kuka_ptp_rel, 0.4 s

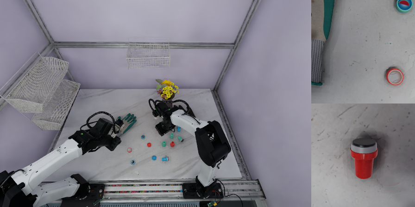R joints 31 102 72 -48 -1 -4, 311 -110 71, 17 12 -98, 57 -82 0, 50. L joints -34 64 46 -43 0 1, 224 150 126, 41 -27 -87, -58 -82 -2, 40. Camera -128 -52 866, 64 -1 -77, -1 -100 1

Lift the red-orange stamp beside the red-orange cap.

R: PTP_REL {A1 2.91, A2 17.40, A3 22.95, A4 -14.63, A5 5.62, A6 5.00}
L: PTP_REL {A1 -25.29, A2 6.48, A3 1.00, A4 1.90, A5 -28.44, A6 4.82}
L: GRIP(39.6)
